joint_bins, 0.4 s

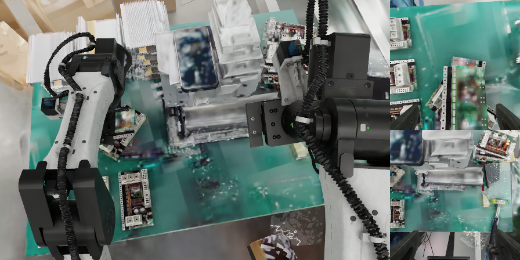R joints -12 76 98 -83 -7 -11, 275 -196 318, 50 1 -87, 1 -100 -1, 94. L joints -7 120 105 -74 -25 -93, 414 170 123, 8 41 -91, 100 -8 5, 93. Camera 62 -15 802, 40 -7 -91, -16 -99 0

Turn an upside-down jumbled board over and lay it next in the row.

128 128 128 128 128 128 255 129 136 133 131 125 131 254
